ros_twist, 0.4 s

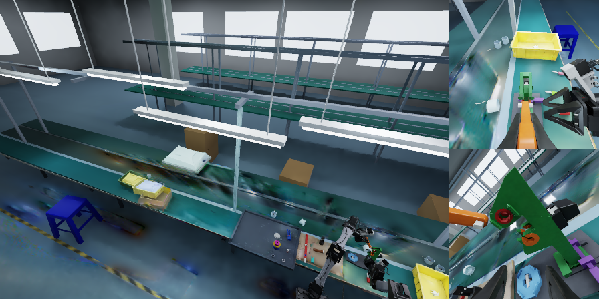R 360 -217 146, 97 -10 -21, -22 -76 -62, 47. L 420 -169 271, -5 -89 -46, -100 8 -3, 12. Camera -861 589 1754, 80 25 -54, 30 -95 0

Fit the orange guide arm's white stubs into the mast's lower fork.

right_twist: {linear: {x: 0.001, y: 0.000, z: 0.001}, angular: {x: 0.00, y: 0.01, z: 0.00}}
right_gripper: {position: 0.048}
left_twist: {linear: {x: -0.004, y: -0.018, z: -0.003}, angular: {x: 0.00, y: -0.01, z: -0.02}}
left_gripper: {position: 0.000}
